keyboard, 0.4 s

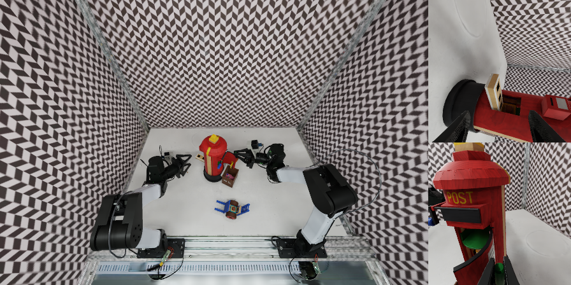R 106 610 422, -97 -1 24, 24 0 97, 11. L -140 667 415, 69 26 68, 18 -97 18, 66. Camera 797, -1 78 63, 100 1 0

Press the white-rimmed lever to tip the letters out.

R> a4 s13 x5
